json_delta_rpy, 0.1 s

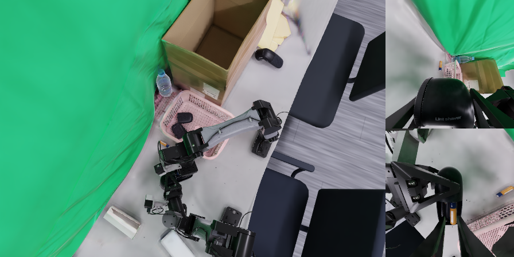R 265 91 150, 3 32 -95, 71 -67 -20, 24. L 305 149 103, 69 -69 -22, 0 -31 95, 76. Camera 171 189 1200, 12 -25 -96, -90 -44 0

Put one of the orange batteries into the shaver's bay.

{"right": {"position": {"x": 0.0, "y": -1.6, "z": -2.0}, "rotation": {"roll": 0.2, "pitch": 1.5, "yaw": -8.0}, "grip": 0.00}, "left": {"grip": 0.38}}
